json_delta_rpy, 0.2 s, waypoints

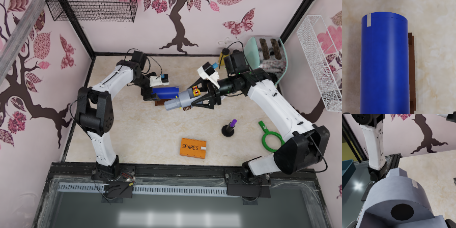R 230 -40 319, -22 95 -23, 95 15 -27, 73. L 389 119 120, 13 -51 -85, -99 -7 -10, 89. Camera -130 20 875, 46 3 -89, 3 -100 -2

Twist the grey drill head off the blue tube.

{"right": {"position": {"x": -0.9, "y": -0.2, "z": 0.4}, "rotation": {"roll": -0.4, "pitch": -0.2, "yaw": 0.0}, "grip": 0.34}, "left": {"position": {"x": -40.8, "y": 28.9, "z": 40.0}, "rotation": {"roll": -9.1, "pitch": -21.1, "yaw": -6.6}}}
